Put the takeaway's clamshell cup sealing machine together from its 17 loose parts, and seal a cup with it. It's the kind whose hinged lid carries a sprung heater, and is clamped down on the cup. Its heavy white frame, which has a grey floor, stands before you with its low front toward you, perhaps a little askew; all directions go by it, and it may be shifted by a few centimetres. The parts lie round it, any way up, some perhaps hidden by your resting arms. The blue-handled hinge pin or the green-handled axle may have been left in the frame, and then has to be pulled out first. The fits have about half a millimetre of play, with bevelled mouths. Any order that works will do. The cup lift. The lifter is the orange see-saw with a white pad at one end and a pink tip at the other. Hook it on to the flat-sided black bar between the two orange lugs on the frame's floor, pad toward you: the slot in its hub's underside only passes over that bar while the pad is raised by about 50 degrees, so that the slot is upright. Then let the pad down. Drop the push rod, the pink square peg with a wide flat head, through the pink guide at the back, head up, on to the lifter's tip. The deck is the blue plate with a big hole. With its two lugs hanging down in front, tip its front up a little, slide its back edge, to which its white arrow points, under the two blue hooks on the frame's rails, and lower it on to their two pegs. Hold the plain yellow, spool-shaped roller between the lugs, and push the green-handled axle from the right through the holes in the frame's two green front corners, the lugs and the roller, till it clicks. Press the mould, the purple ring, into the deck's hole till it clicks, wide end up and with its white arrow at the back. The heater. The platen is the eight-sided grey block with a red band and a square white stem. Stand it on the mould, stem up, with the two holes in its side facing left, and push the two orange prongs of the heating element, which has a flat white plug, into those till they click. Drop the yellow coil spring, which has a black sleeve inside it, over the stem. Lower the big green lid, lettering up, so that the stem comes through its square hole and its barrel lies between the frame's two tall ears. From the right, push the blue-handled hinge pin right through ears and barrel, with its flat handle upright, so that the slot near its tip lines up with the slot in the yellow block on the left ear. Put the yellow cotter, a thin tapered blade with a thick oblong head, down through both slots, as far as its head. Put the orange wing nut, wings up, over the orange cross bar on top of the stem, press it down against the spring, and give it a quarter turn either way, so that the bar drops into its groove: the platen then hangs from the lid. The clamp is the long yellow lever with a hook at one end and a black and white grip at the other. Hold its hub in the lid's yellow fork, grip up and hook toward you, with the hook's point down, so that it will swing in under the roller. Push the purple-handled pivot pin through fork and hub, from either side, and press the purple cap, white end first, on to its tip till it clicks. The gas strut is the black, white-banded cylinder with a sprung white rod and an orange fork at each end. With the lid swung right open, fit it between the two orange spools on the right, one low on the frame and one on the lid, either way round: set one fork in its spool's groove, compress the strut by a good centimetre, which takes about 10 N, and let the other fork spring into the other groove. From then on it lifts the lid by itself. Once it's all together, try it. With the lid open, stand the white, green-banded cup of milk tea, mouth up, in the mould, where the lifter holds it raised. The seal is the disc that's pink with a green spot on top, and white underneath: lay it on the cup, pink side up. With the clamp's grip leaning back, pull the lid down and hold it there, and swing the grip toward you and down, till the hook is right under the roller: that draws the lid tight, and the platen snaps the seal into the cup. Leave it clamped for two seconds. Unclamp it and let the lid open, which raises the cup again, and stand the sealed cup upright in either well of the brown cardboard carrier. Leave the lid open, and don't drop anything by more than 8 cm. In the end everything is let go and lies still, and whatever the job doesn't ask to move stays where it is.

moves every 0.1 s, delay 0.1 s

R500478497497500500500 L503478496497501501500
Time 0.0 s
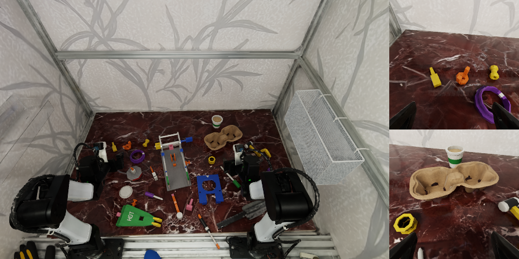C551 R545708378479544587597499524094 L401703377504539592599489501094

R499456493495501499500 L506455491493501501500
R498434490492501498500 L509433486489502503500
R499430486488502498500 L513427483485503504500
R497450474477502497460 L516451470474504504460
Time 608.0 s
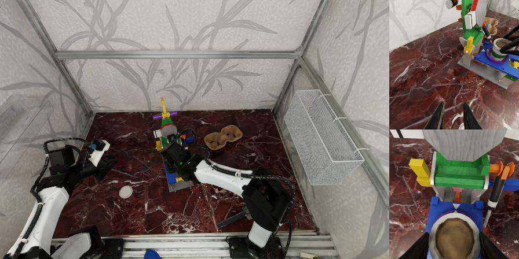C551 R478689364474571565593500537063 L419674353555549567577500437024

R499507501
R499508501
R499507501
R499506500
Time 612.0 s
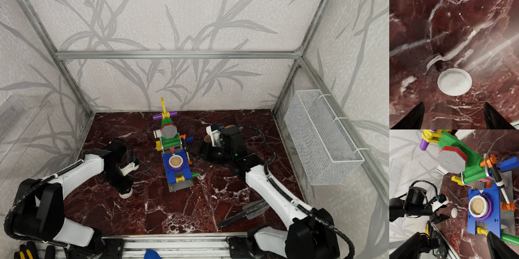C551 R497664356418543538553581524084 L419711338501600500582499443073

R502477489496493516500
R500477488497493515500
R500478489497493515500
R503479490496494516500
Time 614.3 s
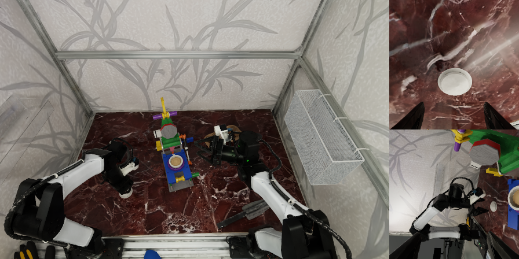C551 R500654353403509524512598513084 L419711338501600500582499443073

L500520497
L500518497501499500500
L500516499
L500516498
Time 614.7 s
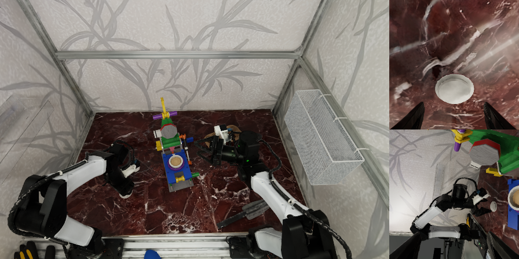C551 R500654353403509524512598513084 L419716338501600500582499443073

L500514498
L500514498
L499514497
L499515497
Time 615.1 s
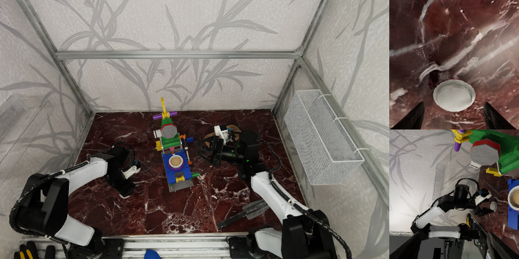C551 R500654353403509524512598513084 L420718338501600501582500443073

L499512497
L499509497
L499507497
L498506496
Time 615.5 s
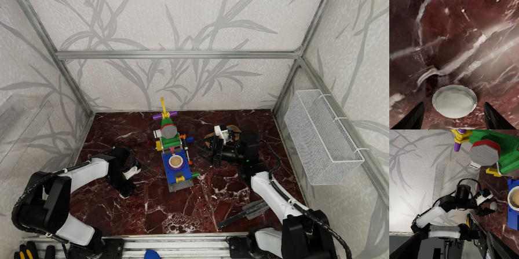C551 R500654353403509524513598513084 L420720338501600501582500443073

L498506495
L498505495
L499503497
hold
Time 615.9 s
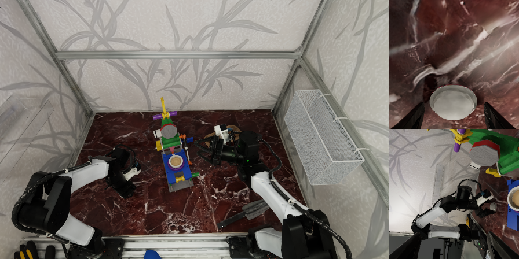C551 R500654353403509525513598513084 L419722337501600500582499443073

hold
L500500500500500501495
L499500499499500501495
L499500499499500500494
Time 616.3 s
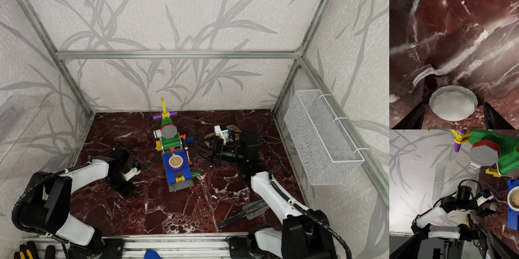C551 R500654353403509525513598513084 L419722337501600501582500443071

L500500500500500500494
L500499500500500500494
L500499500500500500494
L500499500500500500494
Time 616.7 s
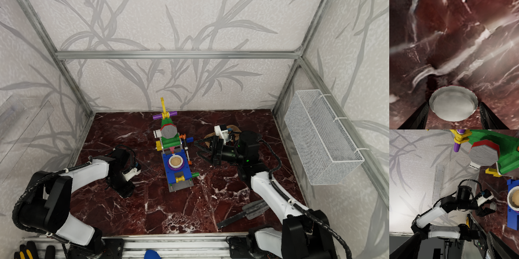C551 R500654353404509525513598513084 L419722337501600500583500444063

L500499500500500500494
L500499500500500500494
L500499500500500500494
L500499500500500500494
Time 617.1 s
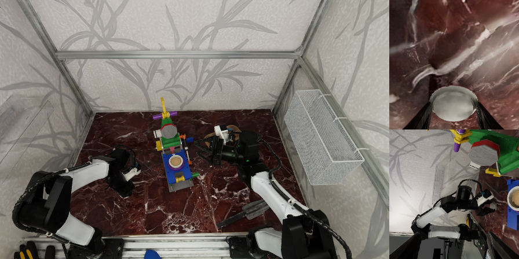C551 R500654353404509525513598513084 L419722337501600500583500444054

L500499500500500500494
L500499500500500500494
L500499500500500500494
L500500501500500500495
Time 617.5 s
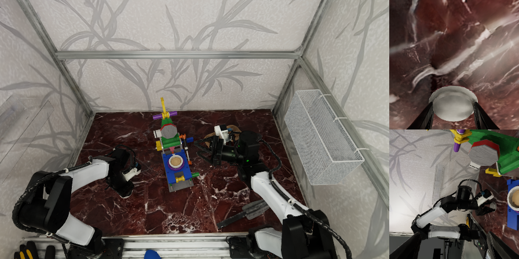C551 R500654353404509525513598513084 L419722337501600500583500444049

L500499501500500500495
L500499501500500500507
hold
hold
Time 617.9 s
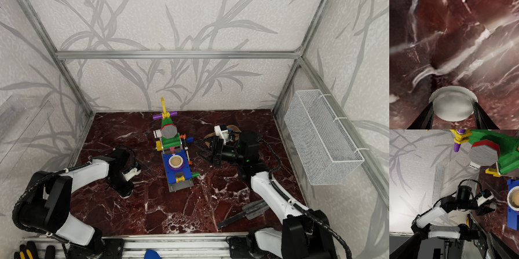C551 R500654353404509525513598513084 L419722337501600500583500444049

hold
L501490501
L501481501
L502473503505501496500
L503469503510501493500
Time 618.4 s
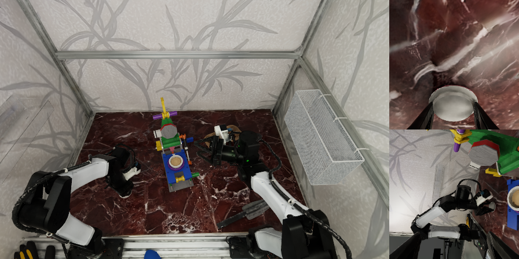C551 R500654353404509525513598513084 L419720337500600499583499444049

L509468503515502488500
L515471502517502485500
L523475502517503483500
L529475506518504481500
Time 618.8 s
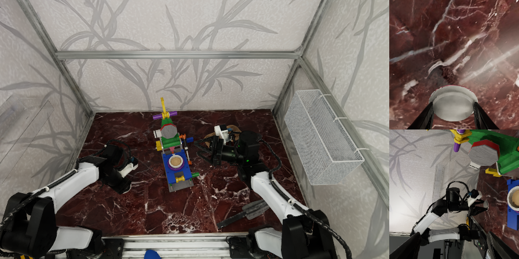C551 R500654353404509525513598513084 L421709338509599514582501443049

L535471511520504480500
L540469514521504479500
L533476512516503484500
L533475513516502484500
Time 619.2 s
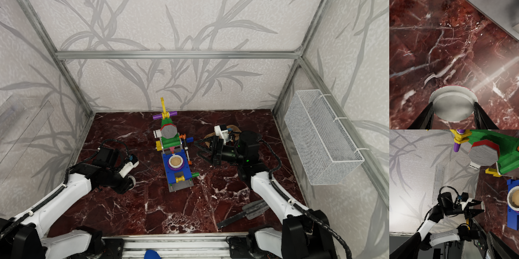C551 R500654353404509525513598513084 L429701340524592531580499441049

L535473514516502483500
L533474513516502484500
L535469515518502483500
L537467517519501483500
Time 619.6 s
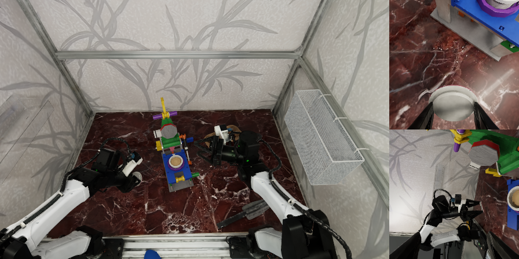C551 R500654353404509525513598513084 L436696341533586539579497439049

L535468515517501484500
L537464517519501483500
L537462519520500482500
L533463518519500484500
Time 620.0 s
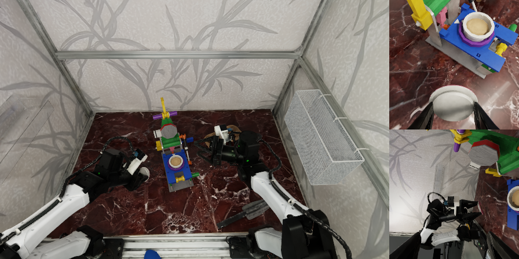C551 R500654353404509525513598513084 L447689344544575549577496437049

L534460519521500483500
L535456520522499482500
L532459518521500483500
L533455519522499481500
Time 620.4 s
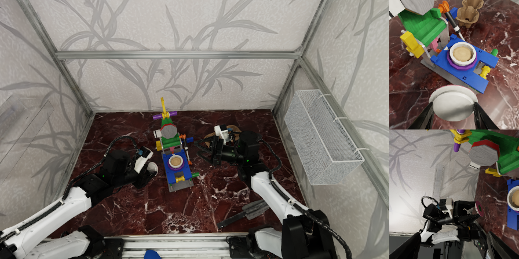C551 R500654353404509525513598513084 L456682346553563557576495435049

L535454520523499480500
L531459517521500483500
R492500502 L532456517522500481500
R486501503 L531452517524499480500
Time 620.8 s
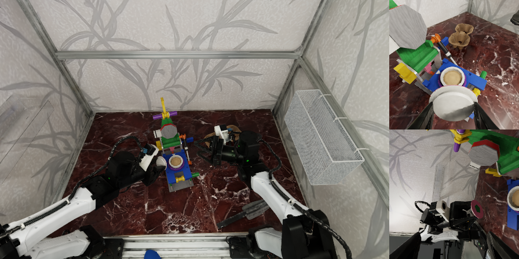C551 R500654353404509525513598513084 L466675349560548564574495433049

R486500504 L526456514521499481500
R485496505 L524456512522499481500
R486492506502501502500 L520455511522499481500
R485490507503501502500 L520457509522500481500
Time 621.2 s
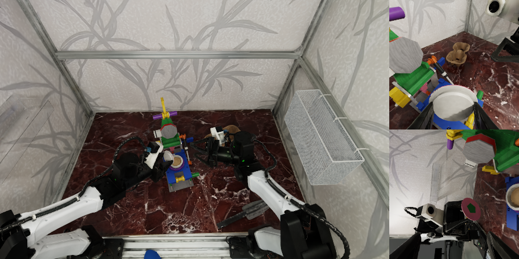C551 R497657353404512524514598510084 L472670352564535568574496433049

R489487506503501502500 L514461507518500484500
R493484506505502503500 L511461506518500484500
R496482506505501503500 L510462504518500484500
R497482505506501503500 L510465502517501484500
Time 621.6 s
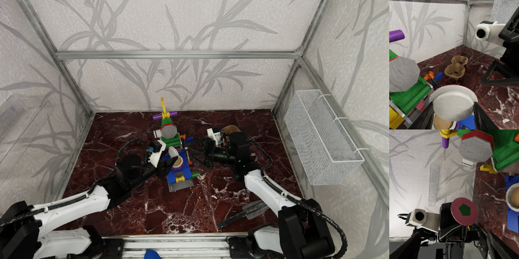C551 R494659354404513524515599507084 L477666355567521571573497432049

R497483504505500503500 L509468501517501485500
R497483504505500502500 L507466500516501485500
R497485503505500502500 L507465499520501483500
R498491501503500501500 L506465498523501480500
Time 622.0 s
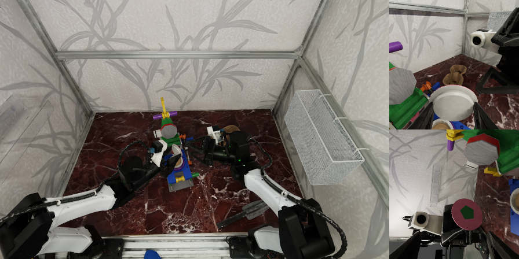C551 R493656355404511525513599510084 L481663357569509572572497431049

R499497500 L504468498521501482500
L500467496518501485500
L496460494516500487500
L496463493514500489500
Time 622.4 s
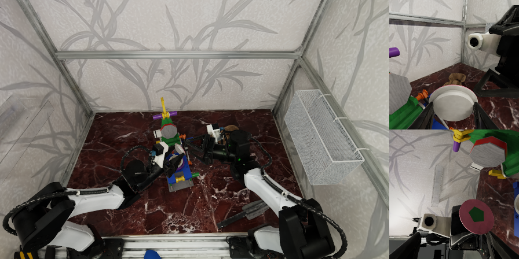C551 R493654355404509525513598512084 L484663358569497572572497430049

L496472493512500491500
L496476493510500493500
L496479495509500494500
L497483496507500495500
